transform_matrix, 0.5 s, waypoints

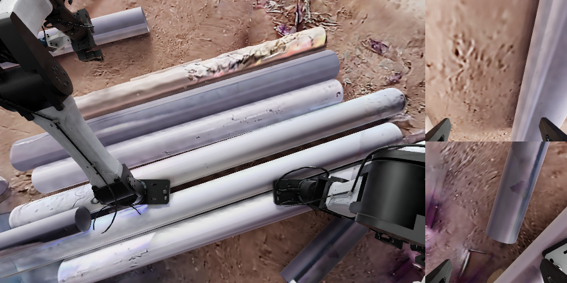R -116 -402 203, -28 13 -95, 53 85 -4, 94. L 472 411 99, 20 2 -98, 93 31 19, 94. Camera 44 19 707, 17 1 -99, 0 -100 -1
right matrix: -0.800 0.532 -0.279 -0.116 0.518 0.846 0.128 -0.402 0.304 -0.042 -0.952 0.203; gripper: 0.094
left matrix: -0.309 0.931 0.196 0.472 0.950 0.310 0.024 0.411 -0.039 0.193 -0.980 0.099; gripper: 0.094

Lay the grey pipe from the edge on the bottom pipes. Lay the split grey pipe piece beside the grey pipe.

right matrix: -0.710 0.667 -0.226 -0.145 0.609 0.742 0.280 -0.364 0.354 0.061 -0.933 0.162; gripper: 0.095
left matrix: -0.271 0.895 0.354 0.482 0.962 0.261 0.077 0.481 -0.023 0.361 -0.932 0.124
